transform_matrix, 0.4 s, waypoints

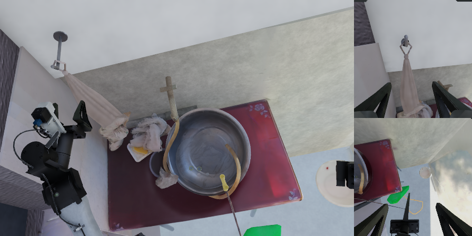R 277 -354 321, 49 -1 -87, 2 -100 3, 92. L 342 441 557, 99 9 5, 9 -100 1, 82. Camera 7 -25 1154, 44 22 -87, 11 -98 -19
right matrix: 0.872 0.017 0.489 0.277 0.027 -1.000 -0.014 -0.354 0.488 0.026 -0.872 0.321; gripper: 0.092
left matrix: -0.049 0.090 0.995 0.342 0.004 -0.996 0.090 0.441 0.999 0.008 0.049 0.557; gripper: 0.082

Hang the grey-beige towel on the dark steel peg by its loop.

right matrix: 0.872 0.017 0.489 0.277 0.027 -1.000 -0.014 -0.354 0.489 0.026 -0.872 0.321
left matrix: -0.024 0.089 0.996 0.342 0.013 -0.996 0.089 0.444 1.000 0.015 0.023 0.550; gripper: 0.083
